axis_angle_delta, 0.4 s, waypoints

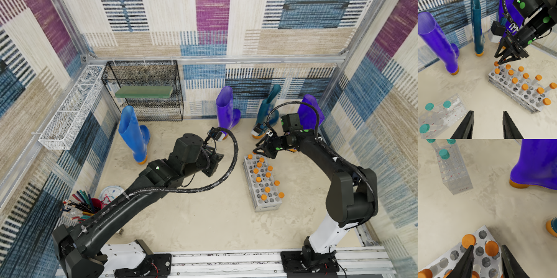R 411 -154 162, 34 62 -71, 88 -48 -1, 33. L 287 29 306, 62 -61 -50, -70 -71 0, 31. Camera -114 60 889, 62 0 -78, -2 -100 -1

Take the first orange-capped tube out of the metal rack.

right position: 0.6 0.0 -2.5; rotation: -0.27 -0.50 -0.82 1.7; gripper: 3.2
left position: 0.0 0.0 0.0; gripper: 3.1
